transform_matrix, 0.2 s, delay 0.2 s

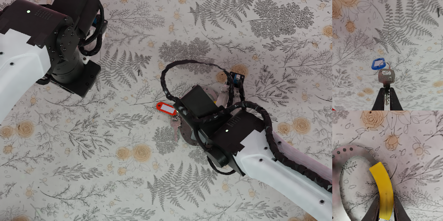R 289 -117 14, 32 -11 -94, -30 -95 1, 19. L 363 175 92, 3 9 -100, -48 -87 -9, 7. Camera 158 1 753, 21 -1 -98, -1 -100 1
right matrix: 0.899 -0.304 0.316 0.289 -0.285 -0.953 -0.106 -0.117 0.333 0.005 -0.943 0.014; gripper: 0.019
left matrix: 0.878 -0.479 0.028 0.363 -0.479 -0.874 0.086 0.175 -0.017 -0.089 -0.996 0.092; gripper: 0.007

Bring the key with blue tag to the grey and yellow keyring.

right matrix: 0.899 -0.304 0.315 0.289 -0.284 -0.953 -0.107 -0.117 0.333 0.007 -0.943 0.014; gripper: 0.014
left matrix: 0.650 -0.736 0.188 0.389 -0.760 -0.624 0.182 0.143 -0.016 -0.261 -0.965 0.100; gripper: 0.003
